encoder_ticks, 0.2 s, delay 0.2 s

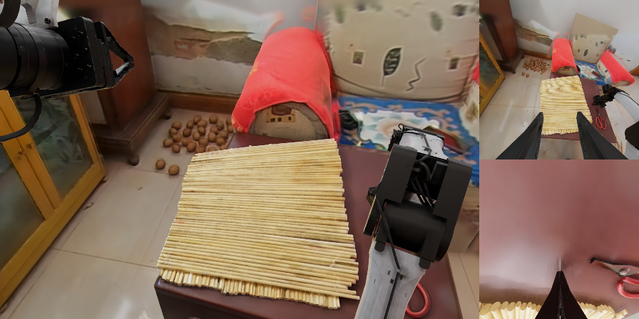R joints -18 140 118 -69 0 52, 446 -324 21, -1 1 -100, -94 -33 1, 1. L joints -8 62 103 -67 1 -17, 258 142 462, 89 -14 -44, -2 -96 26, 50. Camera -97 -87 631, 76 14 -63, 18 -98 0
1844,3642,3393,1262,2044,2643,1,1959,2751,3220,1285,2061,1859,50

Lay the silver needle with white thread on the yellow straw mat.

1901,3575,3395,1190,2052,2520,0,1959,2751,3220,1285,2061,1859,50
